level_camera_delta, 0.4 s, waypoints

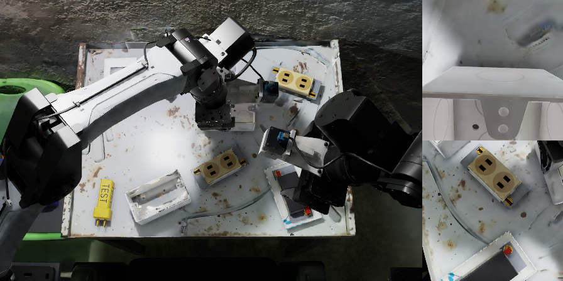R 108 698 181, -51 84 17, 29 -1 96, 80. L 1 827 330, 25 97 -1, -2 0 -100, 61. Camera 1504, -3 95 31, 100 3 0

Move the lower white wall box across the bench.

R500500500500500500501 L494452500500498501497
